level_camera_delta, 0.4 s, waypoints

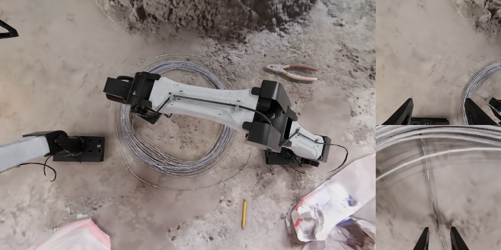R -130 532 99, -14 99 3, 53 5 85, 29. L -431 292 225, 5 93 36, 99 -10 11, 67. Camera 559, -2 100 8, 100 2 0

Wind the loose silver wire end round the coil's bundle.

R505424509507501515501 L519539490491466491482
